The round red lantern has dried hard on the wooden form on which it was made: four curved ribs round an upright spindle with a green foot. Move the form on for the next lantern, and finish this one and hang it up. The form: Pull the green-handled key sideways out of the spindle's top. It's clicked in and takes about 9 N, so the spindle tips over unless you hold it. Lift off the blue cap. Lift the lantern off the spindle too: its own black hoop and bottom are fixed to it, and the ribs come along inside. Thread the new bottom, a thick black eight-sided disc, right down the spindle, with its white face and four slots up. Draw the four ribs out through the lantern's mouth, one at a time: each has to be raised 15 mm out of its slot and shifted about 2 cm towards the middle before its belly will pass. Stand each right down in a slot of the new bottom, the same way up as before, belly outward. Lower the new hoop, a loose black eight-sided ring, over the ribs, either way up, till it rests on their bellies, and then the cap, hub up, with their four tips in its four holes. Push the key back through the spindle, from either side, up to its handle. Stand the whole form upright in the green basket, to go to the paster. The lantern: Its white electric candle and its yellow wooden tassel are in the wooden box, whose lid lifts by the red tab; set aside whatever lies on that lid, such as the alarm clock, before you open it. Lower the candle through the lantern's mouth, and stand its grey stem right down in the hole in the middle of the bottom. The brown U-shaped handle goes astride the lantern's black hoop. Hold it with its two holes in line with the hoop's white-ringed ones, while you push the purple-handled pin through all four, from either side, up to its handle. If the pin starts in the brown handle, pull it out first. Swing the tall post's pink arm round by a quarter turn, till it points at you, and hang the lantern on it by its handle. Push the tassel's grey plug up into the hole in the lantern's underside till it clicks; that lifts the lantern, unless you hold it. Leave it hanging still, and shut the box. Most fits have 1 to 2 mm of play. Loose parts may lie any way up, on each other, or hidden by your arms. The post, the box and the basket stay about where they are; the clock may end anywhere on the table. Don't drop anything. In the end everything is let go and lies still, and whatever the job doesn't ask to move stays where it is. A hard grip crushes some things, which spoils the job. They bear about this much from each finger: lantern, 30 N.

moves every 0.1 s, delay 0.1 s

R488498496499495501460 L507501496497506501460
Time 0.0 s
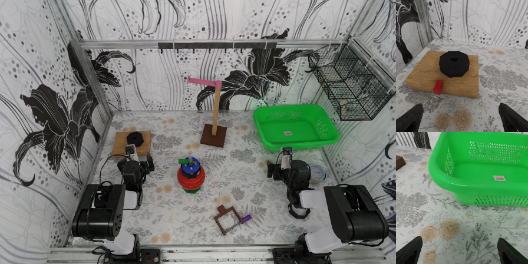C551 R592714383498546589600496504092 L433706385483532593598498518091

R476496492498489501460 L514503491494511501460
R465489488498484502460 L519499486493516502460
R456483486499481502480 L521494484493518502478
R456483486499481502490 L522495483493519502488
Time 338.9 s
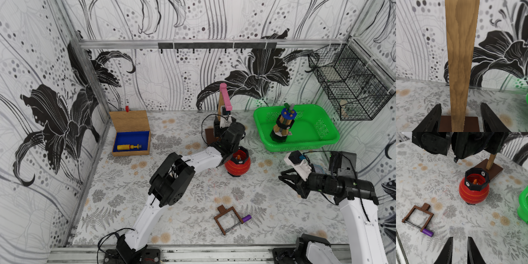C551 R573674343437559550563501577020 L527681423488512599599497512047

L499521515496502503500
L501518513497503502500
L501518509496503503500
L501519506496502503500
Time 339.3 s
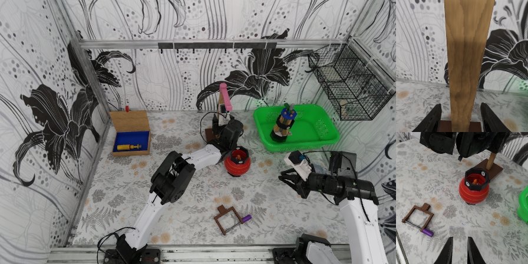C551 R573674343437559550563501577020 L526682426488512598599497513047

L502517504496502503460
L502518504496502503460
L501519503496502503474
L501519503496502501481
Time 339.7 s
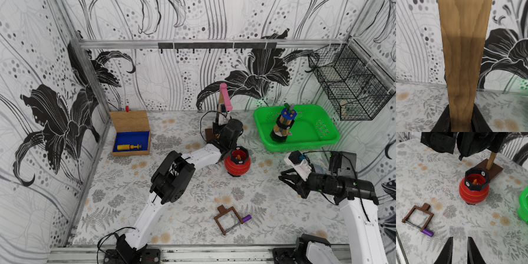C551 R573674343437559550563501577020 L526682427488512599599499512020

L501519503496502501481
L500518503497501501481
L500516502496501501490
L500513502496501501490
L500510502496501501490
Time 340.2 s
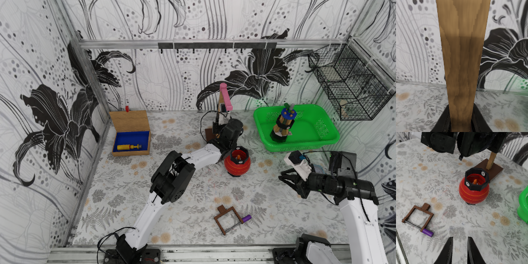C551 R573674343437559550563501577020 L526682427488513599599500512020

L500508502497501501490
L500505502497501501490
L500502502497502500490
L499502502
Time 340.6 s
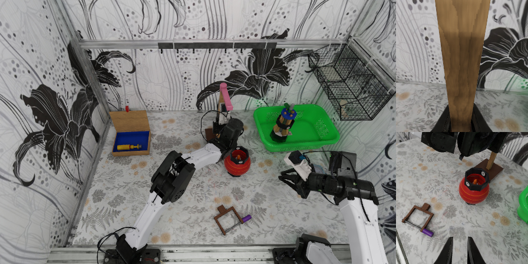C551 R573674343437559550563501577020 L526682427488513598599500512020

L500502501
L500502501
L499502501
L500502501
L499502501
L500502501
L500502501
L500502501
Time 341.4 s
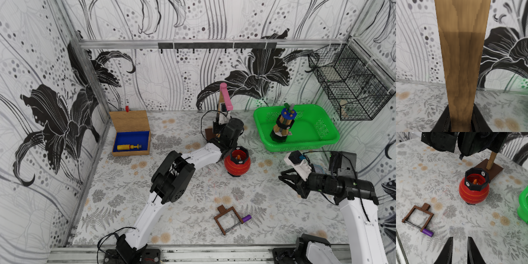C551 R573674343437559550563501577020 L526682427488514598599500512020

L500502501
L500502501
L500502501
L500502500
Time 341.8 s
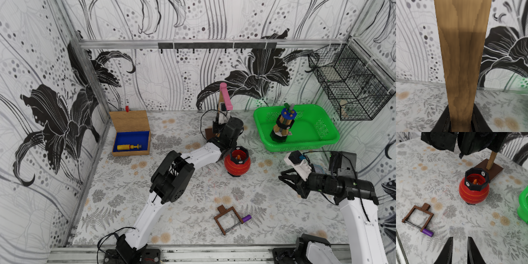C551 R573674343437559550563501577020 L526682427489515598599500511020

L500502500
L500502500
L500499500
L500495499499500501490
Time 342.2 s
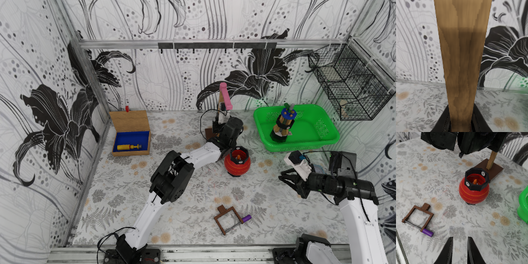C551 R573674343437559550563501577020 L526682427489515598599500511020

L502490499500501501490
L503485500501502501490
L503483501501507500490
L503482502502511500490
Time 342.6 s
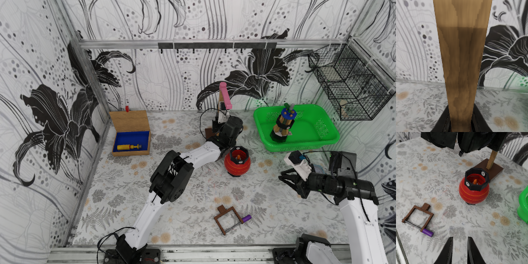C551 R573674343437559550563501577020 L526682428490517598599500510020

L502482502503515501490
L501483502504516501490
L502483502505516500490
L502482502506516500490
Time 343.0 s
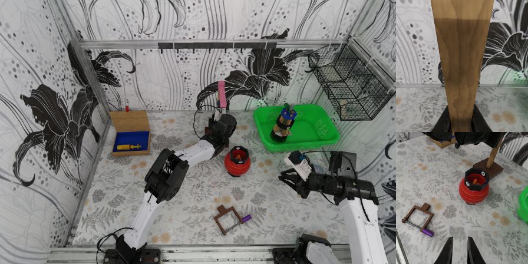C551 R573674343437559550563501577020 L524682430505520598600500495020

L501483502506515500490
L501483501506515500490
L502483500506511500490
L501483499506507500490
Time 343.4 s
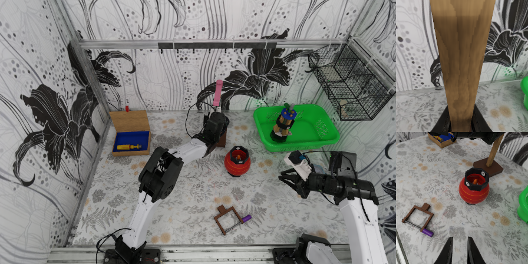C551 R573674343437559550563501577020 L523682432519520596598500480020

L499484499505504500490
L498484498506502500490
L499485498505501500490
L500484497506499499490
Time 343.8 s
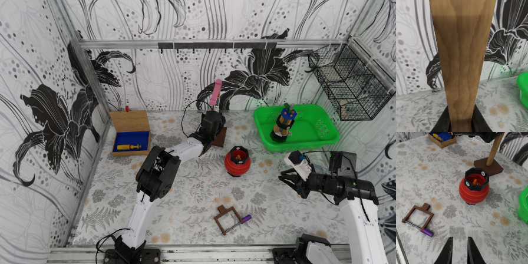C551 R573674343437559550563501577020 L522682433524520595597500475020

L500484497505498499490
L500484497505498499490
L500484497505498499490
L500484497505498499490
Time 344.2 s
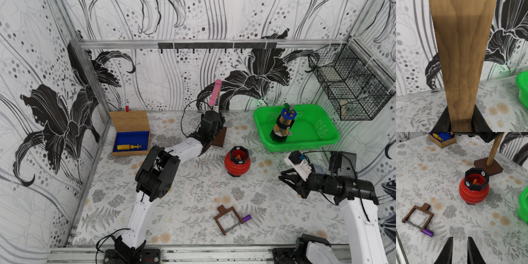C551 R573674343437559550563501577020 L522682433525520595597500475020

L500484498505498499490
L500485498505498500490
L500485499505498500490
L500485499504498499490
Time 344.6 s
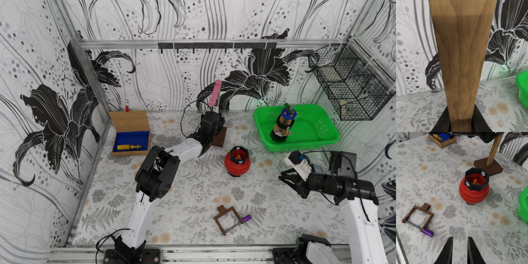C551 R573674343437559550563501577020 L522682432525519595597500475020

L498485500504498499490
L497486501504497499490
L497486501504497499490
L497486501504498499490
L497486501504498499490
L497487501504498499490
L497487501504498499490
L497487501504498499490
L498487501504498500490
L498488501503499500490
L499488501503499500490
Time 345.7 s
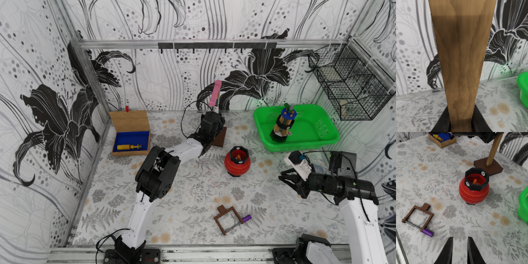C551 R573674343437559550563501577020 L522682432523519595597500476020

L500488501503500500490
L501488500503500500490
L500489501503500500490
L500489501503500500490
L501489500503500500490
L501489500503501500490
L501490500503501500490
L500489501503501500490
L502490500503501500490
L502490500
L502490500
L501490500
L501491500
L501491500
L501491500
L501491500
L501491500
L502491500
L501492500
L501492500
L501492500
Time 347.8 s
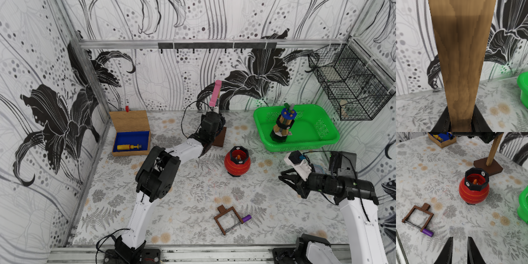C551 R573674343437559550563501577020 L522682432523519595597501476020

L501492500
L500493500
L500493501
L500493501
L501496501
L501498501502500498490
L501502501502500498490
L501505501502500498490
L501509501
L501512501
L501512501
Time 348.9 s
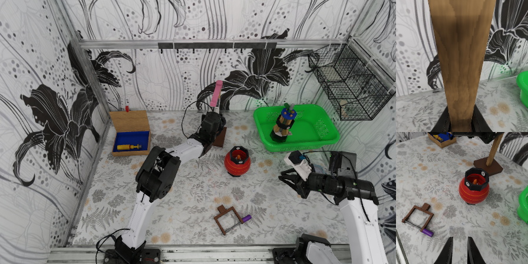C551 R573674343437559550563501577019 L522682432524519595597502476020

L500512501
L500512501501500498525
L500512501501500498525
L502514501499500496521
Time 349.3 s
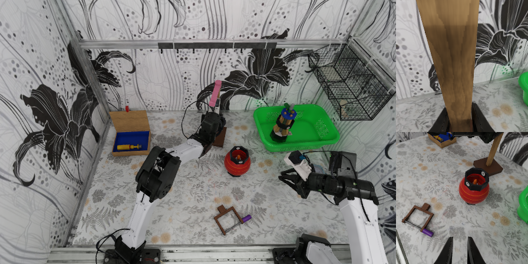C551 R573674343437559550563501577019 L521678432523513597597506477033

L505540500490501494500
L506538500490501493500
L505538501490501492500
L504537501490501493500
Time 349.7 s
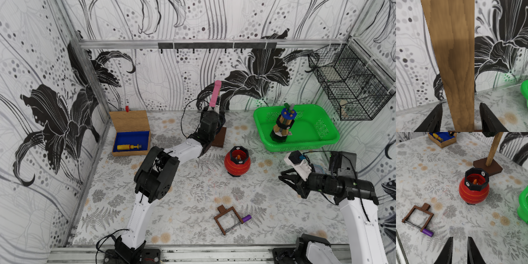C551 R573674343437559550563501577019 L521675432522509597597509477044

L503536501490501494500
L502536501490500495500
L500535493490500497500
L498535485491500499500
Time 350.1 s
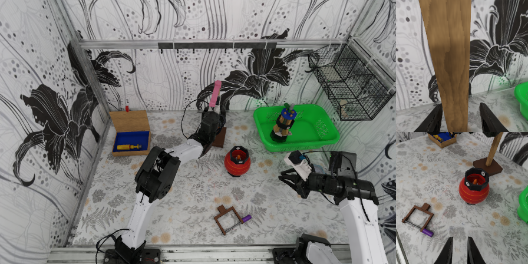C551 R573674343437559550563501577019 L523674432524506597597502475044

L494536477491499501500
L489532472490498503500
L487520462492498503500
L485510457494498502500
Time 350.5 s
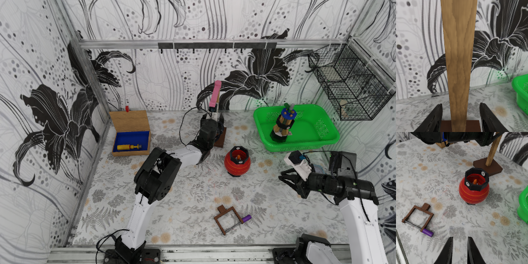C551 R573674343437559550563501577019 L521681426525509596597499475044

L485510462494497502500
L484517463492497503500
L482526462490496505500
L481532461489496506500
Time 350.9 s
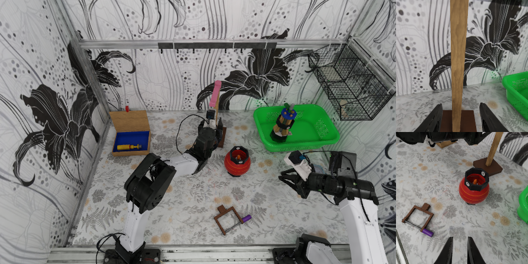C551 R573674343437559550563501577019 L519677414526506597597497475044

L483535460485495506500
L484537459482493506500
L483541457479492506500
L484550456473490507500
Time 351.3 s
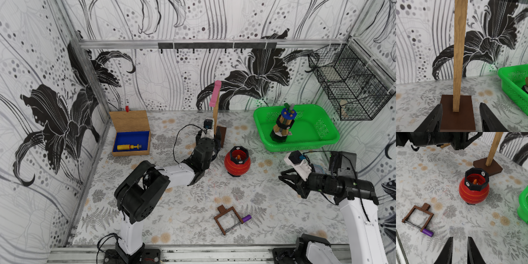C551 R573674343437559550563501577019 L517678402524510597597494476044

L484558456468488508500
L483557466471489509500
L482557465469488510500
L483553463468487509500
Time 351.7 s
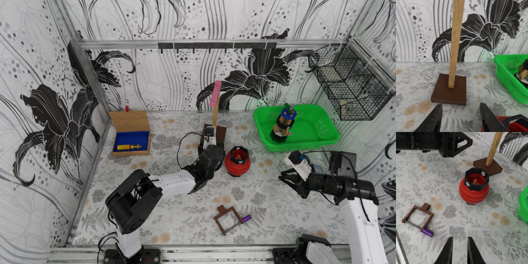C551 R573674343437559550563501577019 L519685389521528594598486483044

L485548457466486508500
L484544453466485508500
L481545450465485509500
L476547449465484510500
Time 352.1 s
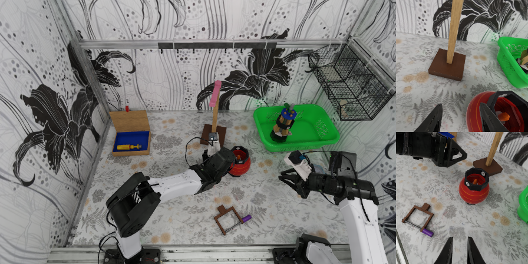C551 R573674343437559550563501577019 L523690380516548586597478494044

L474549448464485511500
L475552446463486512500
L476556444462487513500
L472552455469489515500
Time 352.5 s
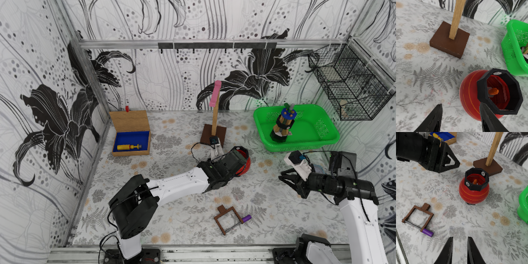C551 R573674343437559550563501577019 L526692371513564575596472507044

L471550453469490515500
L472546452469490514500
L477543448467489513500
L478543444465489513500
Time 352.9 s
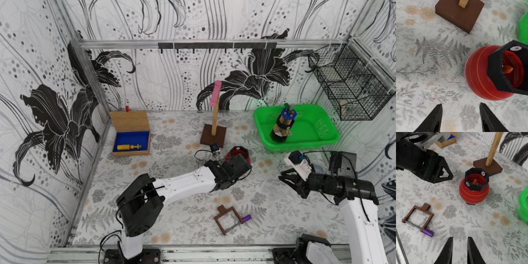C551 R573674343437559550563501577019 L528699361511580559594472521044

L476544442464489514500
L472543442464489514500
L470540444466489515500
L468535452471491516500
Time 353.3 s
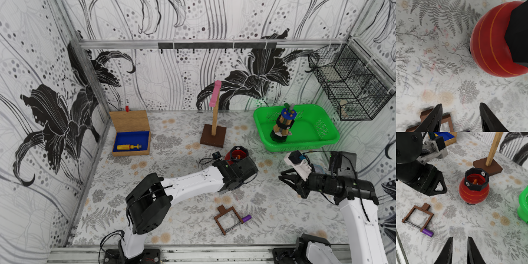C551 R573674343437559550563501577019 L532705352512591540591474532044

L468531456474492516500
L467528459477493516500
L467526461478494516500
L467524464480494517500
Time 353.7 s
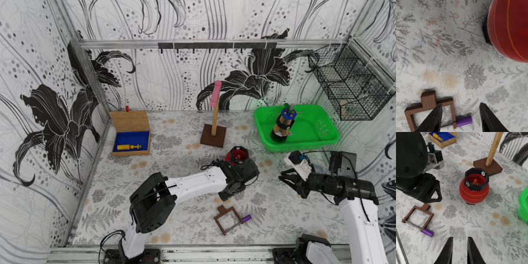C551 R573674343437559550563501577019 L533709345514596526589477540044

L466524466481495518500
L465522470484496518500
L465521471484496518500
L464520472485496518500
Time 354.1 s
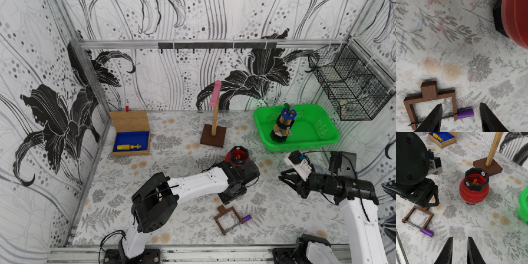C551 R573674343437559550563501577019 L534711341515597518587479544044

L464522471484496519500
L464521472485497519500
L463520474486497519500
L463518476488498519500
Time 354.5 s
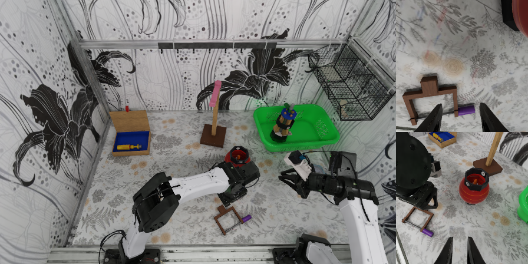C551 R573674343437559550563501577019 L535712339515598513587480546044

L462516478489498519500
L462516479489498519500
L462516479490498519500
L462516479490498519500
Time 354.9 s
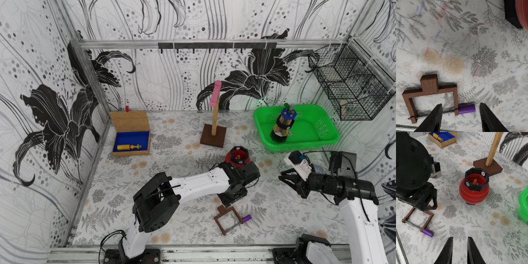C551 R573674343437559550563501577019 L535713338515598512587481546044

L463515480490498519500
L466512482491498517500
L470508485493499514500
L475503487494499511500
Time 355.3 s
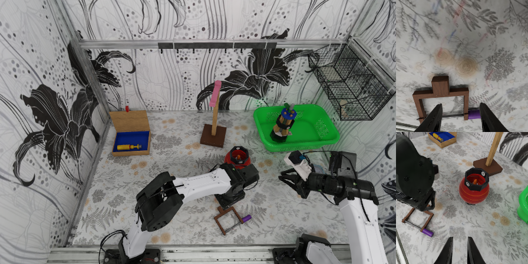C551 R573674343437559550563501577019 L531716336507599508587490548044

L479501490496500509500
L483500491496500507500
L487500494497500506500
L491500496498500504500
